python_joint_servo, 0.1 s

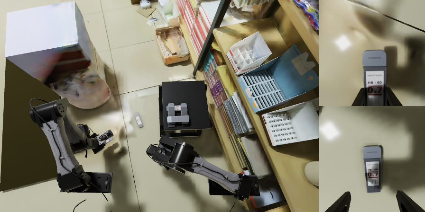R joints 67 160 67 4 0 114, 113 -30 60, -1 -1 -100, -73 -68 1, 69. L joints 20 158 34 42 15 73, 201 349 91, 19 -20 -96, -81 -59 -4, 31. Camera 72 8 1158, 33 0 -94, 2 -100 0
right.servo_j([1.176, 2.792, 1.162, 0.061, -0.001, 1.985])
right.gripper.move(0.069)
left.servo_j([0.356, 2.755, 0.588, 0.726, 0.267, 1.275])
left.gripper.move(0.031)

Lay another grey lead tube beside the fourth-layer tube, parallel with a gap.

right.gripper.move(0.070)
left.servo_j([0.145, 2.441, 0.494, 0.513, 0.258, 1.140])
left.gripper.move(0.000)
